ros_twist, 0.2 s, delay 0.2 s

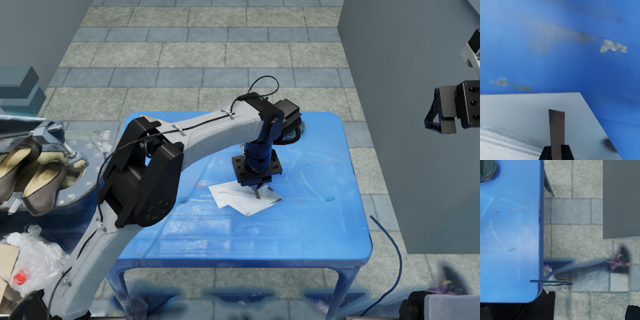R 272 -354 310, 44 0 -90, 1 -100 1, 92. L 330 -38 24, 0 0 -100, 24 -97 0, 8. Camera -85 -1 692, 59 0 -81, 0 -100 0

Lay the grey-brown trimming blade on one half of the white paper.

right_twist: {linear: {x: 0.000, y: 0.000, z: 0.000}, angular: {x: 0.00, y: 0.00, z: 0.00}}
right_gripper: {position: 0.092}
left_twist: {linear: {x: 0.000, y: 0.002, z: 0.000}, angular: {x: 0.00, y: 0.00, z: 0.00}}
left_gripper: {position: 0.004}
